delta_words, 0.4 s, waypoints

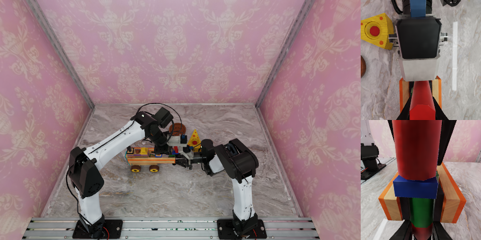R -42 793 406, -100 10 -1, -1 -4 100, 26. L -57 708 402, 36 93 0, -1 1 -100, 22. Camera 872, -1 77 64, 100 1 0

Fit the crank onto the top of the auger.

R right 4 down 16 near 1 tipnear 2 cw 1 tipright 2 close 10 L right 1 up 15 near 4 tipright 2 close 11
